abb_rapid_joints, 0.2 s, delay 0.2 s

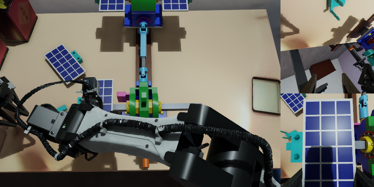R joints 70 134 101 -48 29 66, 243 107 180, 50 -4 -87, 0 -100 4, 78. L joints 21 129 75 -70 28 6, 265 326 149, -30 -61 -73, 47 -76 45, 44. Camera 12 -7 856, 41 0 -91, -1 -100 -1
T_ROB_R: MoveAbsJ [69.7,133.7,100.7,-47.6,28.9,66.4], vmax, fine, tool0;
T_ROB_R: g_MoveTo 77.6;
T_ROB_L: MoveAbsJ [20.7,128.8,74.7,-70.0,28.0,6.4], vmax, fine, tool0;
T_ROB_L: g_MoveTo 43.8;

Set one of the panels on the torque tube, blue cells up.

T_ROB_R: MoveAbsJ [69.7,134.0,99.4,-45.8,29.0,66.4], vmax, fine, tool0;
T_ROB_R: g_MoveTo 36.4;
T_ROB_L: g_MoveTo 43.9;
